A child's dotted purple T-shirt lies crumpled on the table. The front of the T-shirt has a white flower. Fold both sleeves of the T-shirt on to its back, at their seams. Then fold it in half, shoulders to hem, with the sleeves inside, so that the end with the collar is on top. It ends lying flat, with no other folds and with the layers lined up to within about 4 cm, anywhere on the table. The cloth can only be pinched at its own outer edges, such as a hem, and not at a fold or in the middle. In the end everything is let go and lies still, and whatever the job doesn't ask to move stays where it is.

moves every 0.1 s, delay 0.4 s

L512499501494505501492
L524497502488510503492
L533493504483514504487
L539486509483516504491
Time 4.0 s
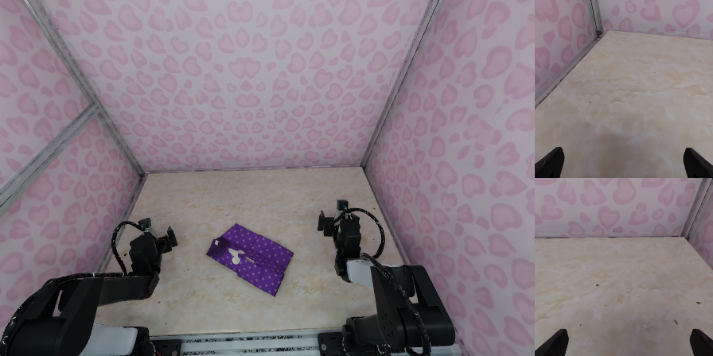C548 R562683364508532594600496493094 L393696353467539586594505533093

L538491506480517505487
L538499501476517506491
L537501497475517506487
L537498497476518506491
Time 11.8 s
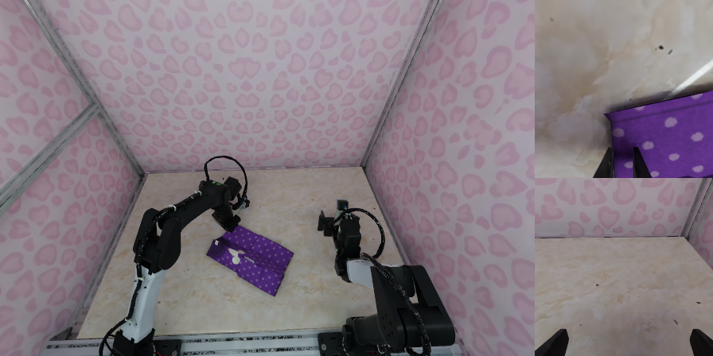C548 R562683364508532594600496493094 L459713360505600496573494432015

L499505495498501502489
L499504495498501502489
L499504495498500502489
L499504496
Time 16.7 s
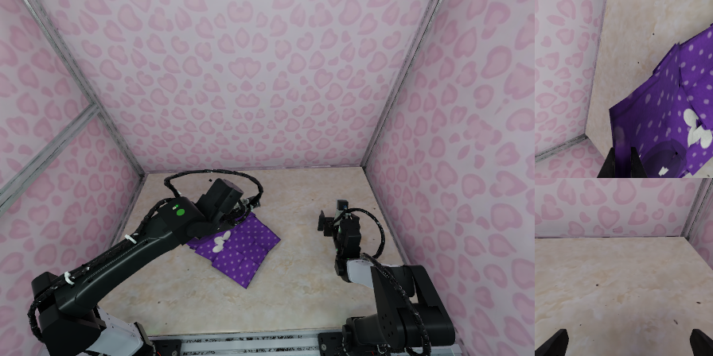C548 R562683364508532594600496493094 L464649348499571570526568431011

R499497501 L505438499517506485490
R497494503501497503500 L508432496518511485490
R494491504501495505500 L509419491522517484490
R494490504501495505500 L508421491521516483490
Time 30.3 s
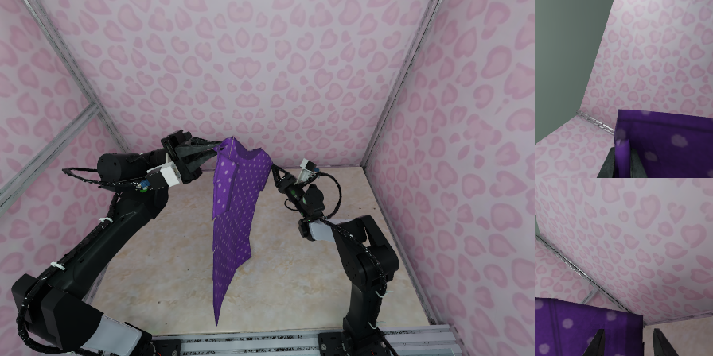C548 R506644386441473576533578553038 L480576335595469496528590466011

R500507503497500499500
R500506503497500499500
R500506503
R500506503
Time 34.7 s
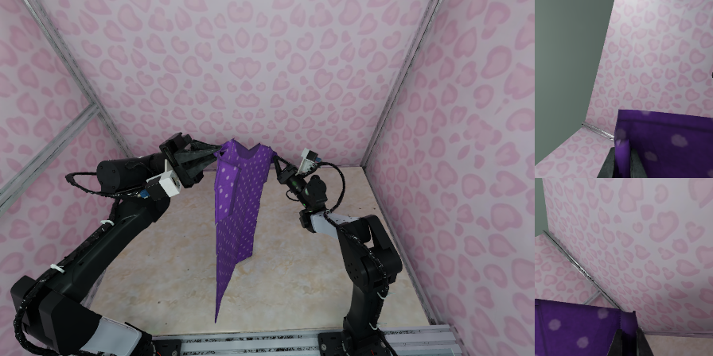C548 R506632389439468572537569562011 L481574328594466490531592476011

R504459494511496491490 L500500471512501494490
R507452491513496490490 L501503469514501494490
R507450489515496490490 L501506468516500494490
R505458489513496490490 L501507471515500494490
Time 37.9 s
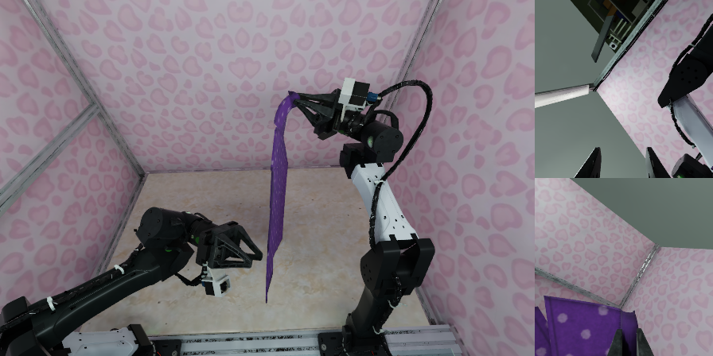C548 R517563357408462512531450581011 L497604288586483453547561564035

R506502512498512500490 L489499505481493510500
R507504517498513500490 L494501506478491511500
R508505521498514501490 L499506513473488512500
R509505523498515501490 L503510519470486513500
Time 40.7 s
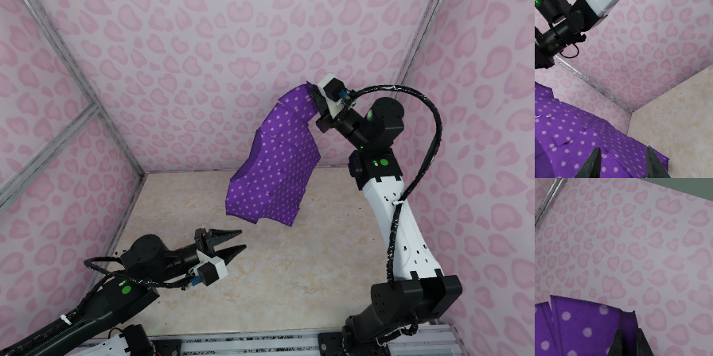C548 R528569378442473577575446538011 L486629312591501540527574438035

R505494505506513498490 L497500525480484480500
R506494505506513497490 L497499525481484479500
R506494506506513497490 L497498525482484478500
R506495507505513497490 L496496525483484477500
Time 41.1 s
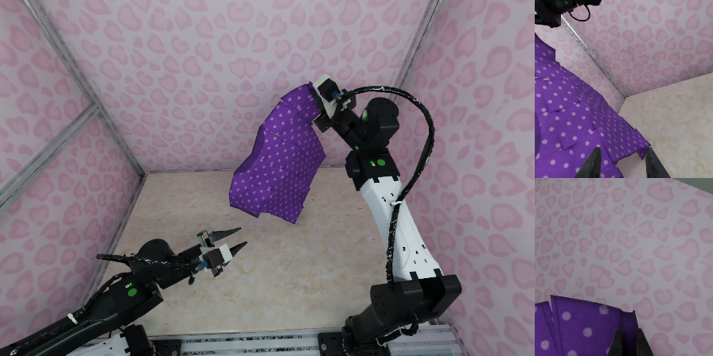C548 R530570381450475583577444529011 L486633316586504552540557429035

R505495507505513498490 L496497525484484476500
R505495508505513498490 L496497525484484475500
R505495509506513498490 L496498525485484474500
R505496510506512497490 L496498525486484473500
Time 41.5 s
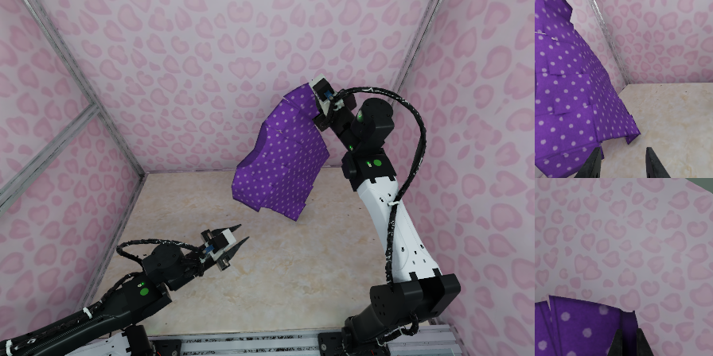C548 R532570383461475589579441518011 L485640323576507565559533427035

R504496511505512497490 L495498525487484472500
R504497513505512497490 L495499525487484472500
R503495512506512498490 L495499526488484471500
R504492510507512498490 L496499525489484471500
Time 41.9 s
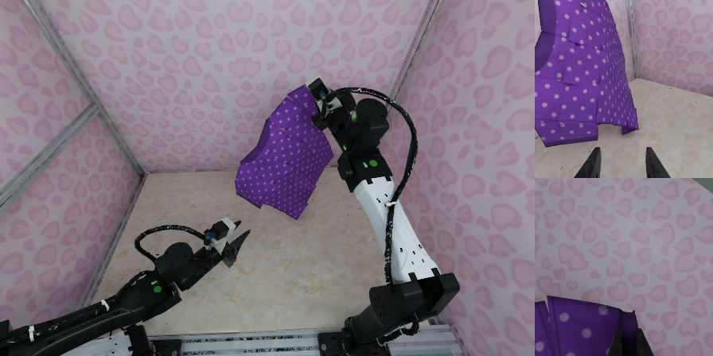C548 R533571385471475592579439508011 L485645329567508574572513432035

R504488508508512498490 L496500526490484470500
R504485507509512498490 L496499526491484470500
R504483507510512498490 L496498527492484469500
R504482506510512499490 L496496527493483468500
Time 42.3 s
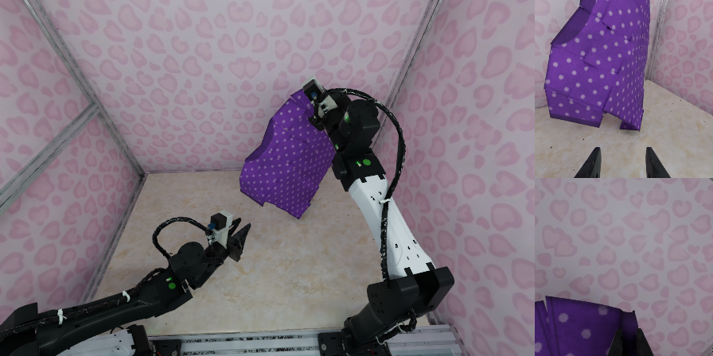C548 R535574388481477596577436500011 L484650336556509582583489445035

R503482505510510499490 L497494529495483467500
R503482504510509499490 L498491530496483466500
R501481501510506500490 L498490531498483465500
R499480499510504500490 L498491531498483465500
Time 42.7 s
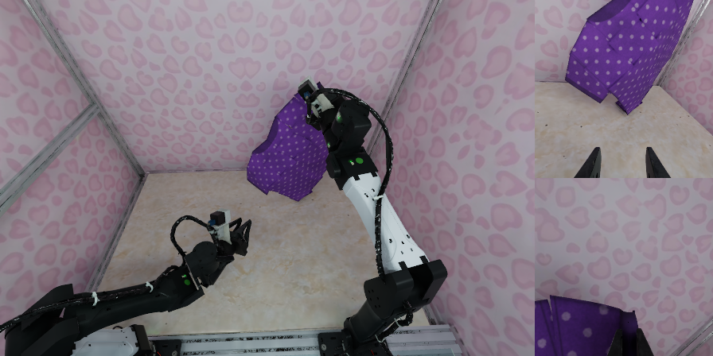C548 R536576392492478597574433491011 L484659342544511589586467461035

R497479498510501501490 L497494533499482465500
R496479497510500501490 L496496534499482466500
R495480497510499501490 L496497532501483467500
R494482498509499501490 L495497529502485470500
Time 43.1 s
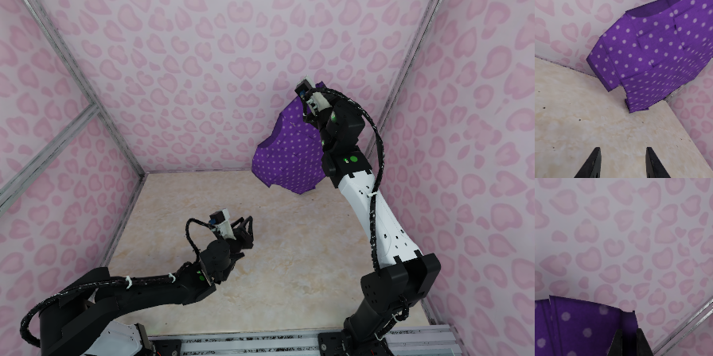C548 R538576394501478598571431484011 L484665349532511594581445479035

R494484498508498501490 L495495525502487474500
R496486497507499501490 L496491518503490480500
R499490497505499501490 L497489516504492482500
R499493497503499501490 L498492515504492484500
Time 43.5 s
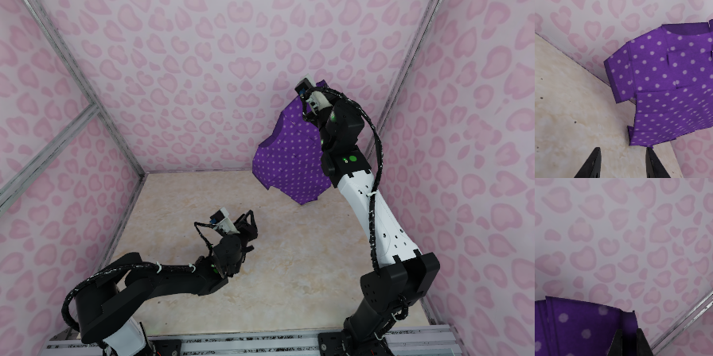C548 R538575394503476597570431481011 L484669358519510598568427494035

R499497499 L499495516503493485500
L498496516503493487500
L498495515503494487500
R499502501 L498495515503494487500
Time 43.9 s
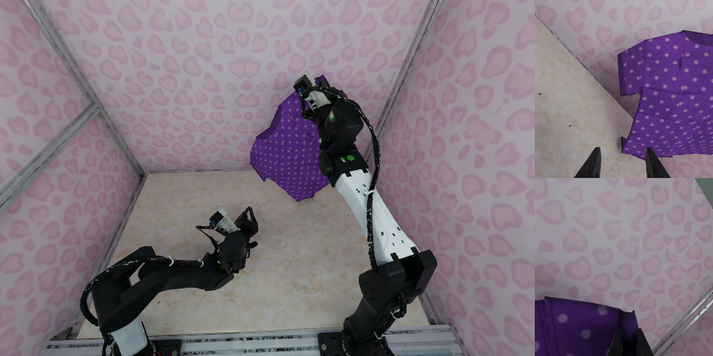C548 R537572393503470595571433477011 L483670362512508599556417500035

R499503501 L499496514503494488500
R499502501 L499494512503495490500
R499502501 L499493510504496492500
R499502501 L499491509504497494500
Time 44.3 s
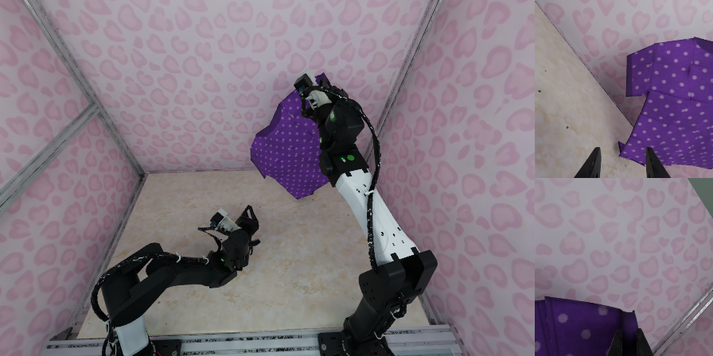C548 R537571393503469595571434476011 L482672364507508599550413503035

R500503501 L499492508504497495500
R500503501 L500491508504498495500
R500503501 L500491508504498495500
R500503501 L500493507503498496500
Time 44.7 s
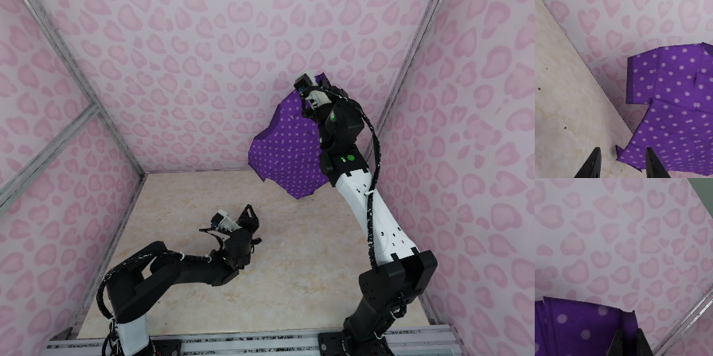C548 R537571393502469595571434476011 L482673366505508600545411505035

R500502501 L500495504502499497500
L500497501
hold
hold
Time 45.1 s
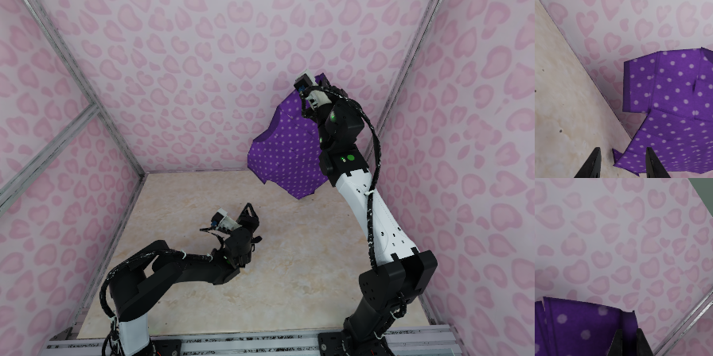C548 R537571393502469595571434477011 L482672367504506600543410504035

hold
hold
hold
hold
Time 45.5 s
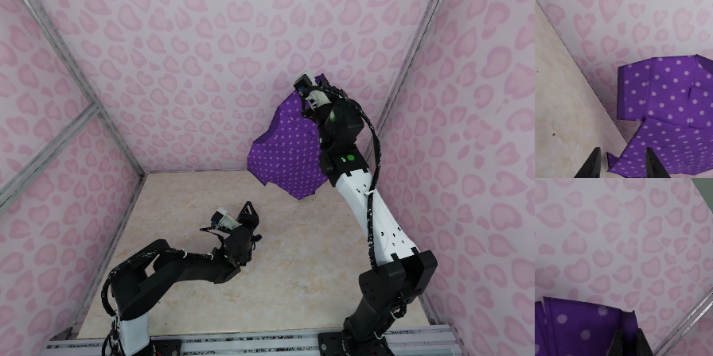C548 R537571393502470595571434477011 L482670368503504600541409502035

hold
hold
hold
hold
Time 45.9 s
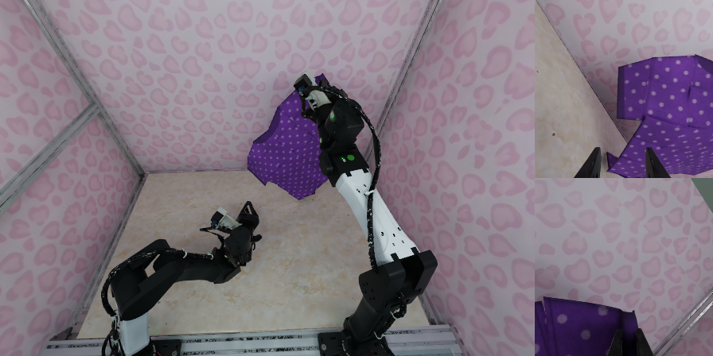C548 R537571393502470595571434477011 L482670368503504600541409502035

hold
hold
hold
hold
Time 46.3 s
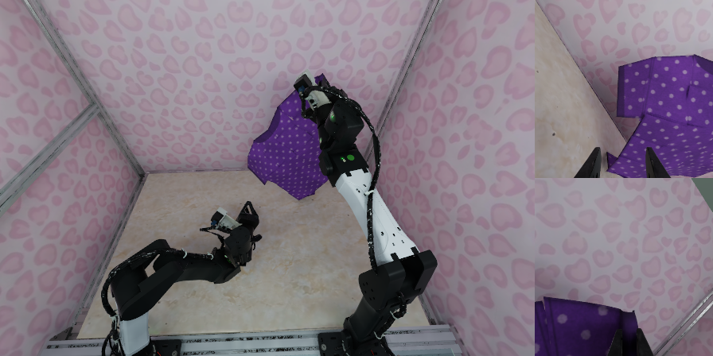C548 R537571393502470595571434478011 L482670368503504600541409502035

hold
hold
hold
hold
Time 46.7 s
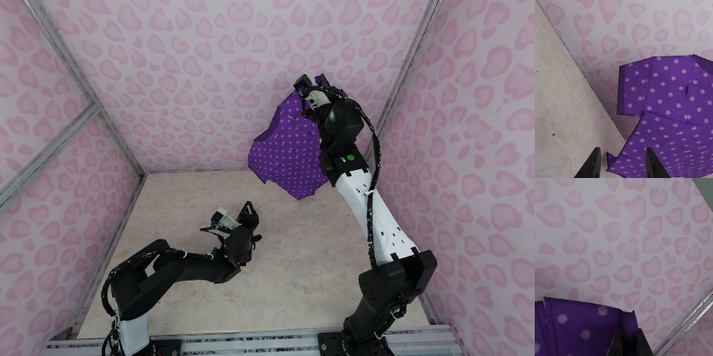C548 R537571393502470595571434478011 L482670368503504600541409502035

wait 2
L497501514501504498500
L493502529502507496500
L493502535503509495500
L497502539504512494500
L504499539505515493500
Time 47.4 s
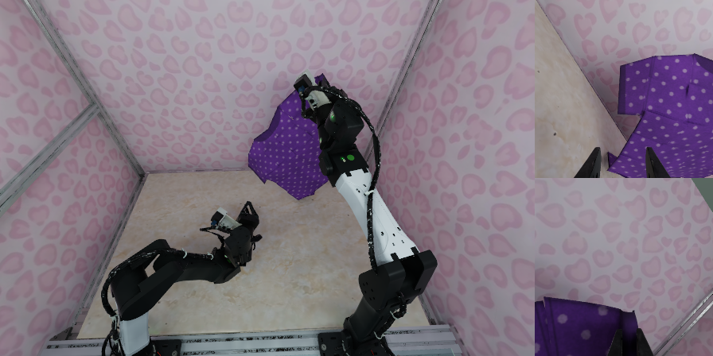C548 R537571393502470595571434478011 L482671368503504600541409503035

L507495535506515493500
L505493537507516492500
L506493537507517492500
L506493535507516492500
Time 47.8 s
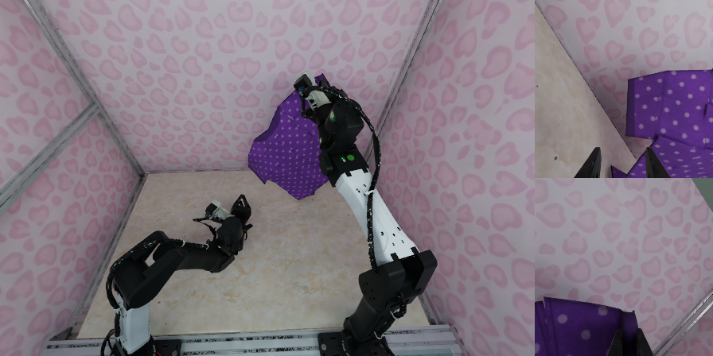C548 R537571393502470595571434478011 L475674381508504600539408501035

L506493535507515492500
L508492532507515493500
L510491530507514493500
L509491520506512494500
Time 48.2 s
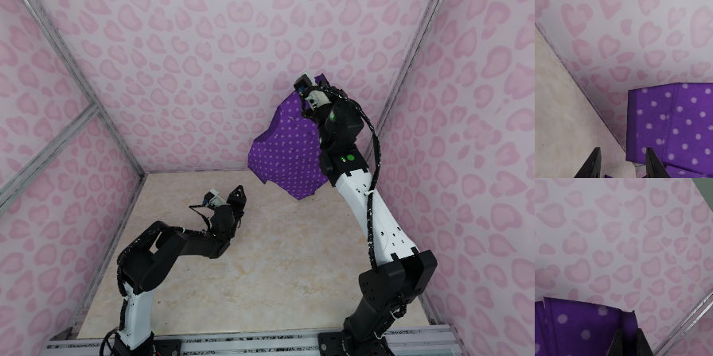C548 R537571393502470595571434478011 L473675392517502599534406496035

L512492516505510495500
L514493513504508496500
L514493513504507497500
L511496512503506498500
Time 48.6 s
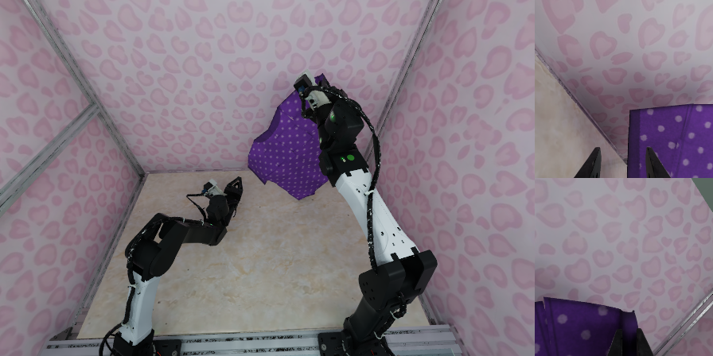C548 R537571393502470595571434478011 L471675403526497596528404490035

L508499510502505498500
L507500510502504499500
L507500509502503499500
L507499510502503499500
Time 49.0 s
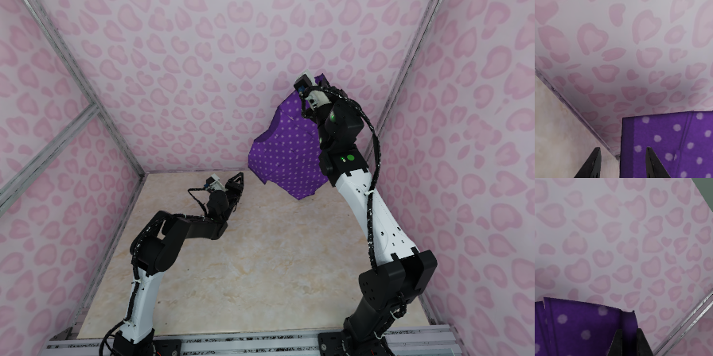C548 R537571393502470595571434478011 L474673408532494595524404486035

L506498509502503498500
L504498506502503499500
L503499503502502499500
L503499501
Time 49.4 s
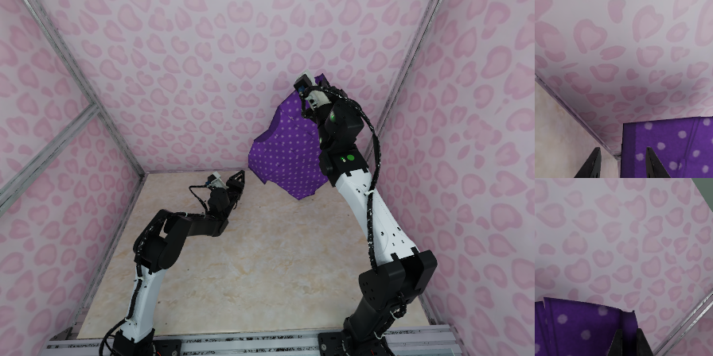C548 R537571393502470595571434478011 L475674411534493594523404485035

L504498501502502499500
L504498501502502499500
L504498501
L502496500
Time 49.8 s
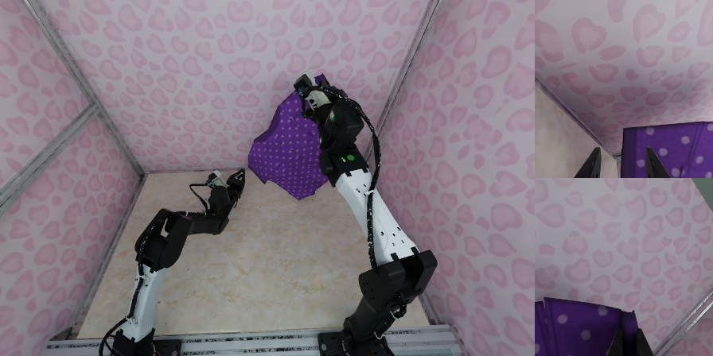C548 R537571393502470595571434478011 L475674412535493593522404485035

L501495500
L500494500
L500495500
L500496500
hold
